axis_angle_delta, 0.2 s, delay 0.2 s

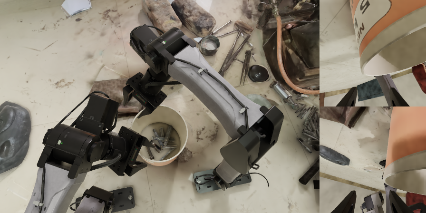R 243 46 232, -24 56 -79, -76 -61 -20, 51. L 107 35 236, -17 -60 -78, 79 -55 26, 50. Camera 41 11 787, 33 -7 -94, -20 -98 0

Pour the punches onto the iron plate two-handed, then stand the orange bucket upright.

right position: -1.2 0.2 0.5; rotation: 0.11 0.99 -0.03 4.1; gripper: 5.0
left position: -1.0 -0.1 0.3; rotation: -0.41 0.91 -0.06 2.2; gripper: 5.0
